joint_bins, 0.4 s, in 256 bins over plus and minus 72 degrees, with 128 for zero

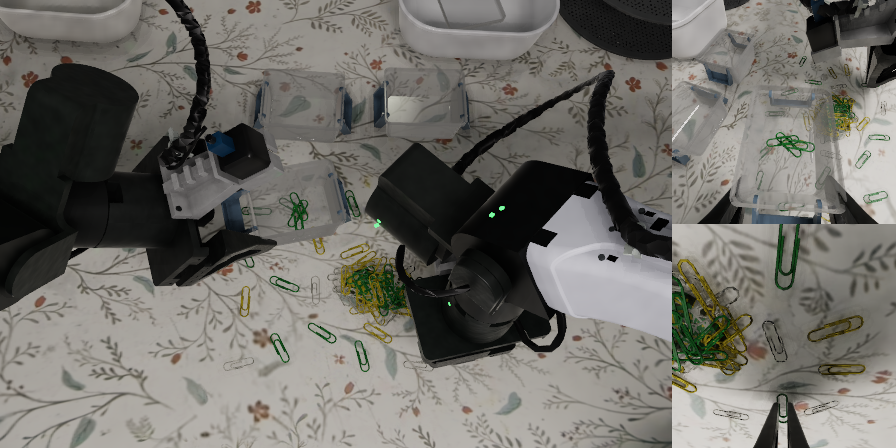R joints 46 89 48 -51 0 34, 159 -141 18, -4 -3 -100, 21 -98 2, 6. L joints -32 85 35 5 34 28, 251 40 74, 21 -78 -59, -96 -27 1, 56. Camera 3 3 704, 36 -5 -93, -1 -100 5

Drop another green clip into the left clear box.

118 122 155 113 107 121 0 128 128 128 128 128 128 39
